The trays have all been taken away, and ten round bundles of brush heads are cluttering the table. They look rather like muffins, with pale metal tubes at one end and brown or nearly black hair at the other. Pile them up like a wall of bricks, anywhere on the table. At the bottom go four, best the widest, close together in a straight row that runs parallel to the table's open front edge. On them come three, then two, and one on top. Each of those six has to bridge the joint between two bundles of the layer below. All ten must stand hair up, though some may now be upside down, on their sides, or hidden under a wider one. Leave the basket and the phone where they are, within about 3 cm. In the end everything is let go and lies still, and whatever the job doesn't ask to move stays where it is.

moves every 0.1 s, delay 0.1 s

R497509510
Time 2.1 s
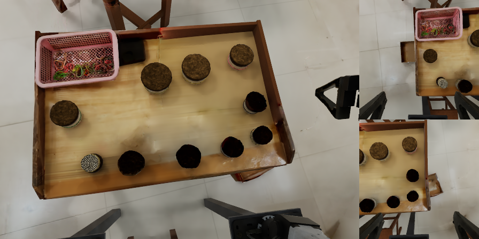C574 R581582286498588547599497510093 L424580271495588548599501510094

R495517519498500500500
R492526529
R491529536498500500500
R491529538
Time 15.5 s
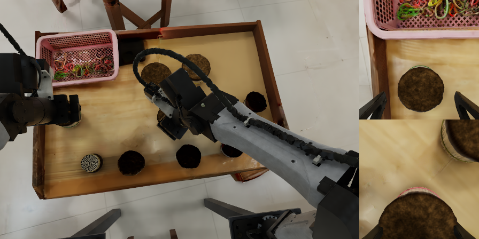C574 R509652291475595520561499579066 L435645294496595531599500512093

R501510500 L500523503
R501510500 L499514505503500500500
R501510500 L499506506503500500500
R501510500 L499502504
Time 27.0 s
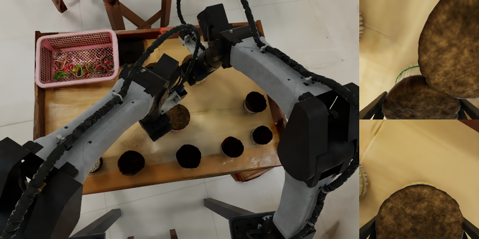C574 R528653332482595525579499562091 L493654290500600499560499420088

R501502502 L499472499505500498500
R501501501 L499458500507500496500
R501502501 L499452500508499496500
R501502500 L498453499506499496500
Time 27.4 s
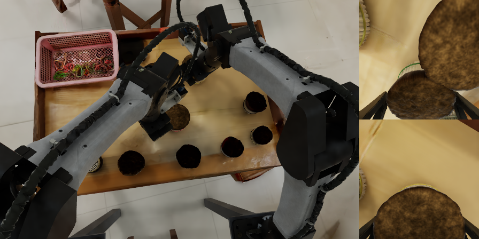C574 R528654333482595525579499562091 L494650290501600502560500420088

R501502500 L489460495504496497500
R502502499 L481464493504494497500
R502502498499501499468 L471465489504491497500
R502503498499500499468 L461467487505489496500
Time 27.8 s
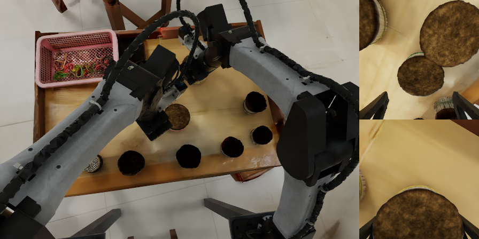C574 R528654333482595526579498561086 L492641289504600506562502421088

R501502498499500499480 L457471486505488496500
R501502498499500499482 L458475486505488496500
R501490498501500500482 L460477488505489495500
R501478498503500501482 L462478489506489495500
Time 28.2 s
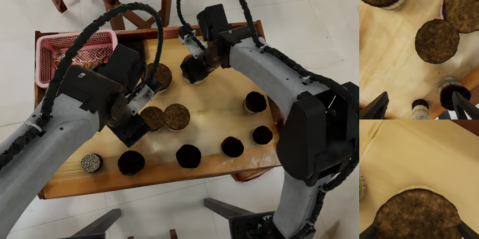C574 R528654333482595526579498561079 L478635284505599509571503430088

R501468497502499501490 L463478489506489494500
R501459496502498501490 L464478489507490494500
R503452485502493501490 L467479490507492494500
R503446477504488502490 L470481491506493494500
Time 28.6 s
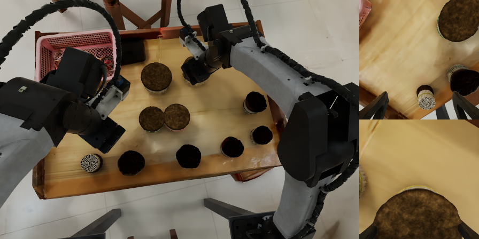C574 R529653331484596523579499561079 L464630280506599514580503440088

R503445476506486503490 L477484493505495495500
R503454468505484504490 L479485492505496495500
R503467464504482504490 L478485490505496496500
R503477462502482503490 L478485489505496496500
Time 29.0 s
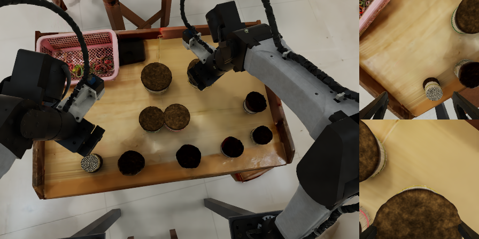C574 R532643322482596522572498569079 L455627278508598518585503448088

R502480462503482504490 L476483489505496496500
R501478463504481505490 L476485488504496496500
R500478466505482505490 L478486487503496496500
R498483468506481506490 L478487486504496496500
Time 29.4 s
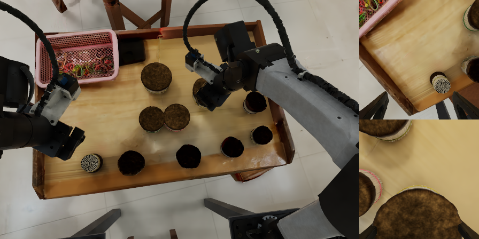C574 R535644308480597515562501579079 L446624276508597522589503455088

R496490470506482506490 L479486486504497496500
R495495470505482506490 L480486487504497496500
R492491483505486506490 L488488490503499497500
R488493495506489506490 L492490491503500497500
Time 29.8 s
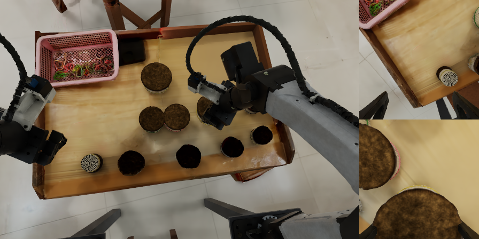C574 R538646296478597510550502586079 L437622274509596525593502462088

R486495502507491506490 L493490492503500497500
R486499502506492506490 L492489492504500497500
R486499500505492506490 L493490493503500497500
R485498501504492506490 L496490494503501497500
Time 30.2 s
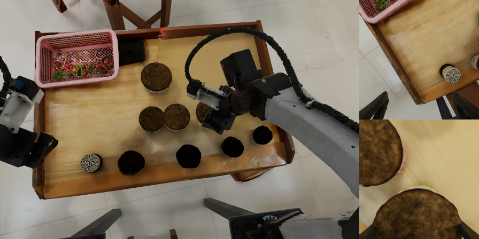C574 R537649295477597511546501589078 L434621272509596526594501465088

R486499501503493505490 L497491495503501497500
R486500500503493505490 L497490495504501498500
R487502499502494505490 L497489496504500498500
R488503498501494504490 L498489496504500498500
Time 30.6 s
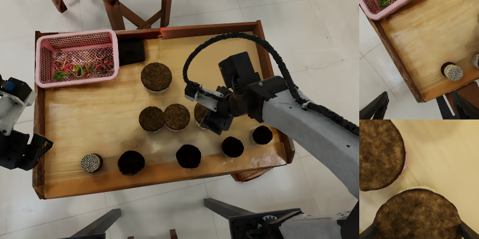C574 R536651295475596512543500590078 L431621271510596526594499466088

R488501499501494504490 L499490496504501498500
R488497500502495505490 L500490497504501498500
R489495500502495505490 L502490497504501499500
R490494500502495505490 L503491497503501499500
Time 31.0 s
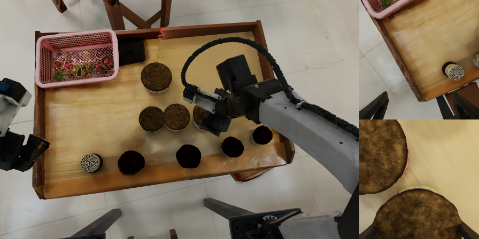C574 R536653295475596512542500591078 L430620271510596527594499467088

R490493499501496504490 L503491498503502499500
R491493499501496504490 L503491498503502499500
R492494499501497504490 L502492498503501499500
R494494500501497503490 L501494499
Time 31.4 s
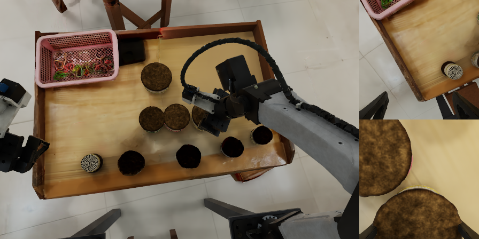C574 R535653294473596511540501592078 L431619270511595528594499466088

R496495501 L500496500
R498495502 L500499501
R499495502
R499496502
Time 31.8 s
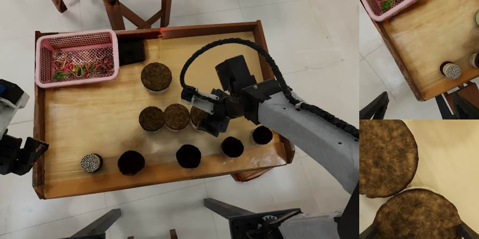C574 R534653294471595510538502592078 L431618270512595529594499466088

R500496502
R500496502
R500496502
R500496502
R500497502
R500498502
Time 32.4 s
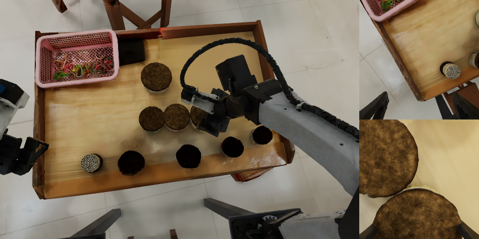C574 R533652294471595511538501593078 L431618270512595530594499466088

hold
hold
hold
hold
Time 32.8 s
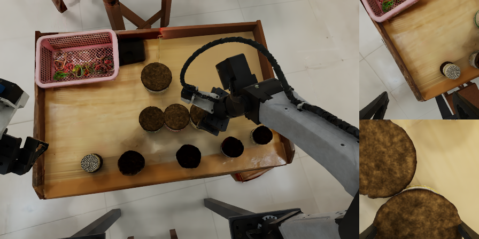C574 R533652295470595512538501593078 L431618270512595530594499466088

hold
R500505501
R500509502
R499508502
R499508502
R500508501
R500509500
R500509500
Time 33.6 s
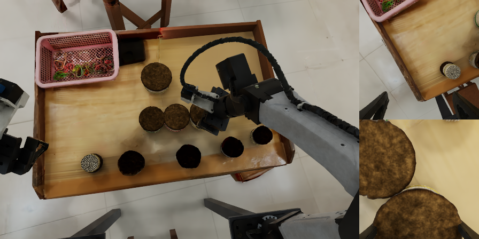C574 R533651295470595512538500593078 L431618270512595529594499466088

R500509499
R501508498498501499516
R501506497498501499516
R501504497498500499512
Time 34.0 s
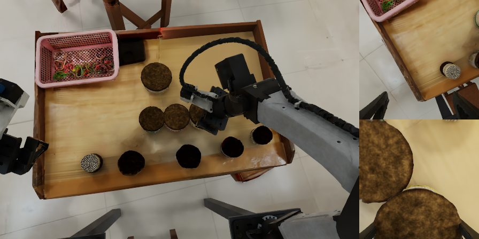C574 R533653296470595512538500593086 L431618270512595529594499466088

R502504497
R502504496
R502503497
R502493497500501500500
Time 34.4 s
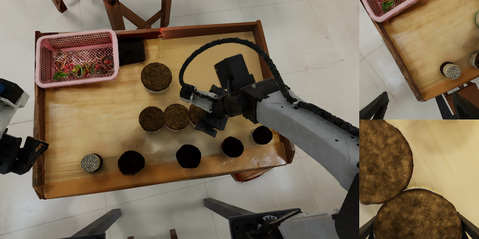C574 R533653296470595512538500593092 L431618270512595530594499466088

R502485497502501501500
R501471498506501502500 L509502507500501500505
R501457499510500504500 L517505515500501500505
R503456500508502503500 L527507523
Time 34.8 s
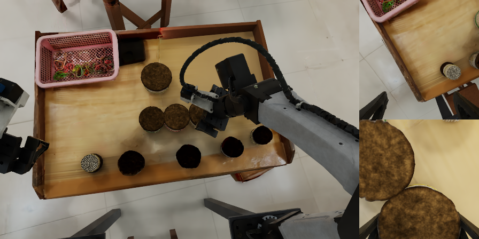C574 R533650295469594514538499592092 L432618271512595530594499465091

R505464500505505502500 L532509527
R507475499501506500500 L529508528502497500500
R514481503500511500500 L528507529503496500500
R521480508501515500500 L528507531503496500500
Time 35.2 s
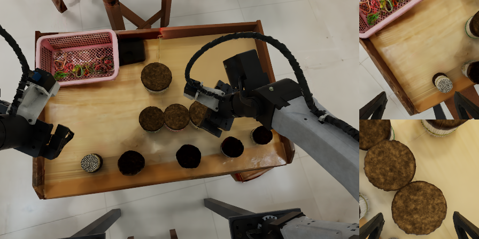C574 R533642295468593518540496592092 L441621277514595528592498461092

R524479510502518500500 L529506531503497500500
R528481512502520500500 L530507531503497500500
R529484511502520500500 L530507530503496501500
R528486511502520500500 L529507529503496501500
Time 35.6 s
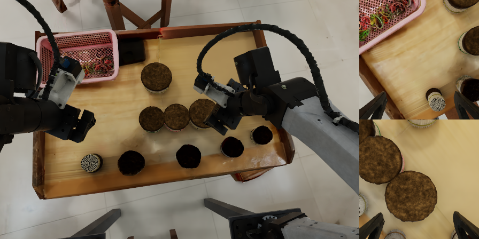C574 R539640296471593521554498584092 L453625287514595529592498461092

R529488510501520500487 L530507530503497500500
R529491509501521500487 L530507531503497500500
R529492507501520499493 L529507530503497500500
R530492507501520499500 L531508530502497500500
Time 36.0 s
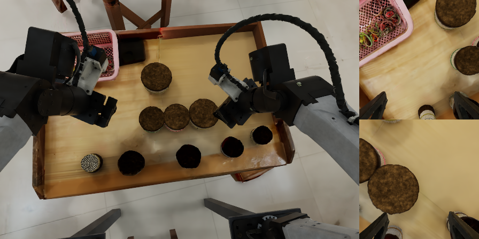C574 R547639299476594525569499572080 L463627296515594530592498461092

R530493507501520499500 L531508529502498501500
R530493506500520499500 L531508528502498501500
R530494506500520499500 L531509528502498501500
R531494506500521499500 L531510528502498500500
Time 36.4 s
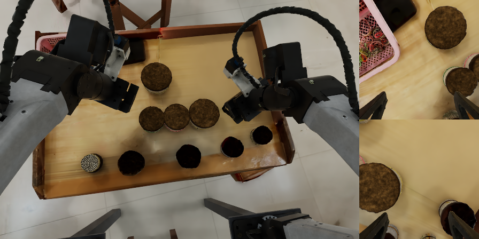C574 R554639301481594528581499558080 L474630305516594531592498460092

R530494506501520499500 L530510527
R530495507501521499500 L531511526
R529496507501520499500 L531511526
R528497507501519499500 L529511524501498501500
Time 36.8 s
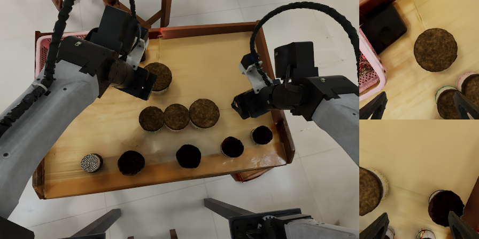C574 R562639302486595529591500542080 L485633314517593533592498460092

R522497506501515499500 L519510514
R519499506501513499500 L513512508
R516501506501511499500 L511513507500499502500
R516502506501511499500 L511514508
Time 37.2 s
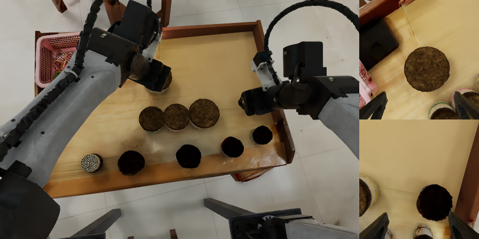C574 R567639303490595530596501529080 L492635320517592534592498461092

R514503506501510498500 L511515506
R513502506502509498500 L511512506
R512502506502508498500 L510509507
R512502505502507498500 L509508506
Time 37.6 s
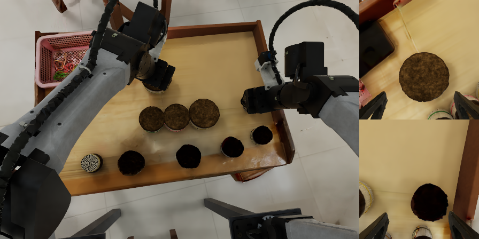C574 R569640303492595529597501522080 L494638322517593533592498460092

R512503504501507498500 L508508505
R512504504501506499500 L508510505
R511503503501506499500 L507509504
R510502503501505498500 L505508502
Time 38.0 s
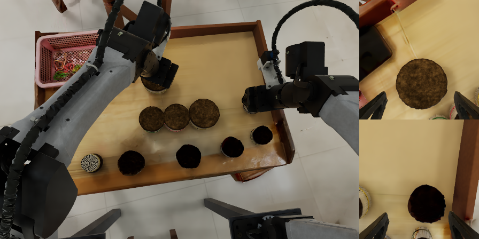C574 R570641304493595530598501518080 L496639324517592534592498460092

R508501502501503498500 L503506500
R507501502501503498500 L502505500
R507501502501502498500 L502505500
R507500502501502498500 L502505500
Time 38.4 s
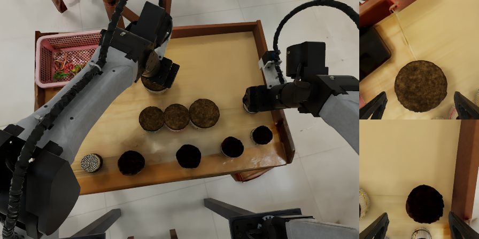C574 R571641304494595530599501516080 L497640324516593534592498461092

R506500502 L501503500
R504501501
R502501501
hold
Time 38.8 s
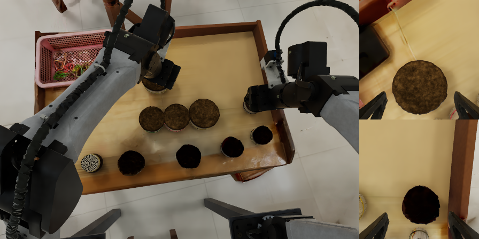C574 R572641305496595531599499514080 L497641324515593534592499461092

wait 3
L500503501
L500507501
L500514501498500501500
L499522499496500502500
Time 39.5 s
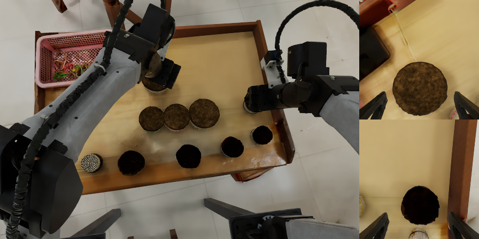C574 R572641305496595531599499514080 L498641325515592535592499461092

L498530498495500503500
L498531497495500503500
L499525498496500502500
L499521498497500501500
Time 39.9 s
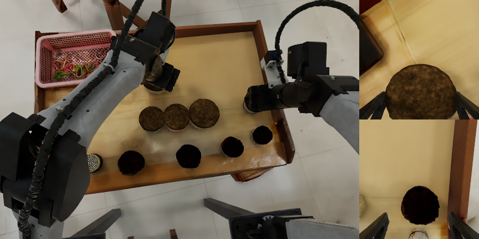C574 R572641305496595531599499514080 L498649325513594531592500461092

L499514498
L499508498
L499506497
L498506496
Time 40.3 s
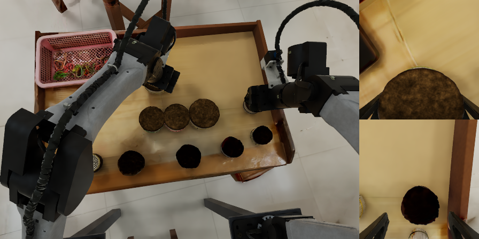C574 R572641305496595531599499514080 L498652325513594530592500461092

L498506496
L498506495
L498506495
L498506495
L499504496498500501470
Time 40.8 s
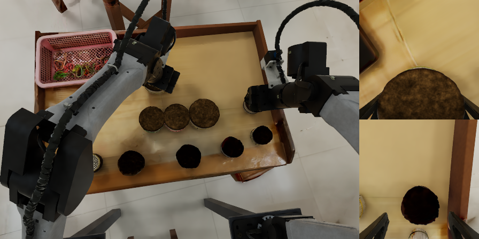C574 R572641305496595531599499514080 L498653325513594530592500461092

L500502498499500501470
L499501499499500501481
L499501499499500500482
L499501499499500500482
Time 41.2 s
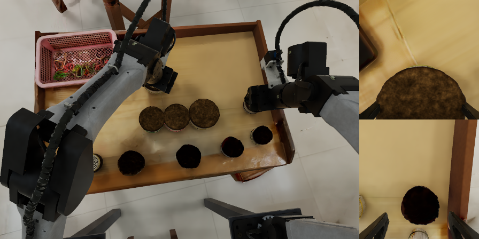C574 R572641305496595531599499514080 L497653325513595530592500461081

L500501499499500500482
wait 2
L500489499501500500490
L500477499503500499490
L499466498
L499455498
L490441486
L483428478504500498490
L478427471506500497490
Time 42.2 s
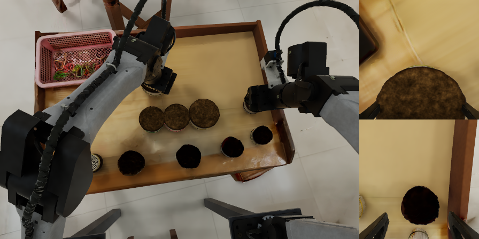C574 R572641305496595531599499514080 L496652322511596526592500461081

L477433469507501497490
L476447471506501497490
L475458472505501498490
L476463471504501498490
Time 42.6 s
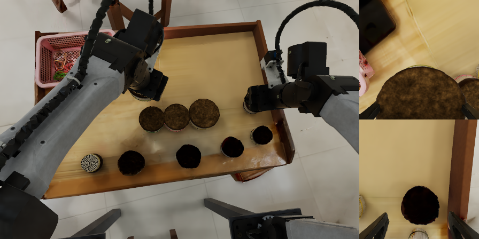C574 R572641305496595531599499514080 L489635311511596527593500462081

L477462471505502498490
L477461470506502497490
L477462468506502497490
L477466468506502497490
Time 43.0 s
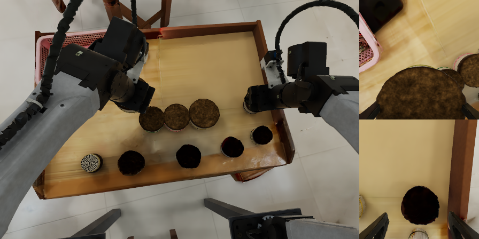C574 R572641305496595531599499514080 L481630300510596525593500462081

L481484471506502498490
L484502475505502498490
L488511481505502498490
L496517495507502497490
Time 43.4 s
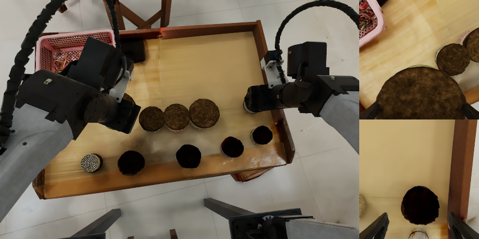C574 R572641305496595531599499514080 L474631288509597522593500462081

L502517506510502496490
L507515513512502495490
L508506515512502495490
L509504516511502495490
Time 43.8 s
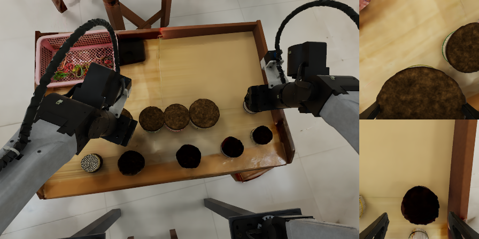C574 R572641305496595531599499514080 L472642284508598520593500462081

L509505516510502496490
L508509513508501496490
L507509510506501497490
L506505510507501497490
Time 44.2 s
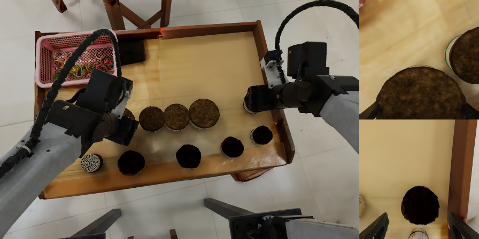C574 R572641305496595531599499514080 L472646286509597524593500462081

L507501510507501497490
L507500510507501497490
L507500509506501497490
L506501509506501497490
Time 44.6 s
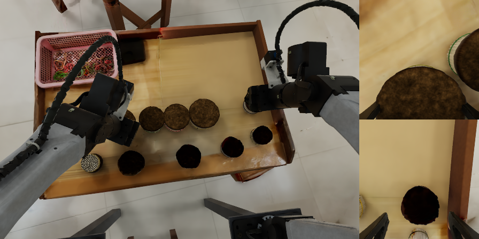C574 R572641305496595531599499514080 L473651286509597524593500462081

L506500508506501497490
L506497507506501497490
L506494507506501497490
L506494507506501497490
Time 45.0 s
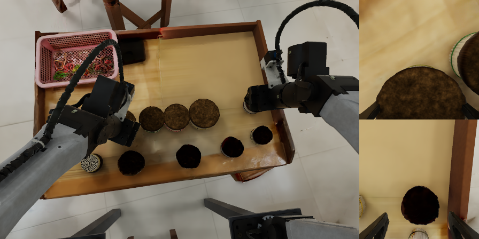C574 R572641305496595531599499514080 L473653287509597524593500462081

L506494507506501497490
L506494507506501497490
L506494507505501497490
L505493507504501498490
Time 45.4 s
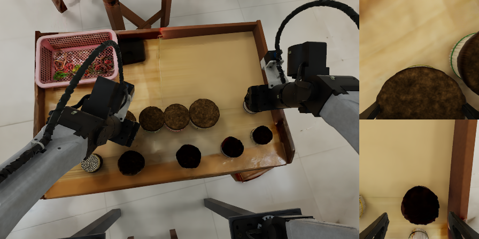C574 R572641305496595531599499514080 L473653287510596526592500462081

L504494505503501498490
L501495502
L499495501
L499496500
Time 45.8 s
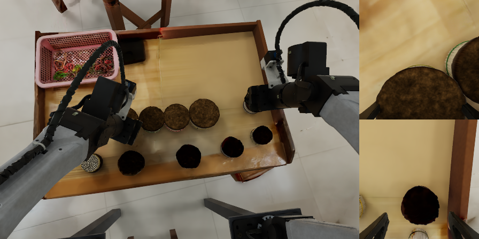C574 R572641305496595531599499514080 L474652288512595529592500461081

L498496500
L498496500
L499496499
L500497499
L500498500
hold
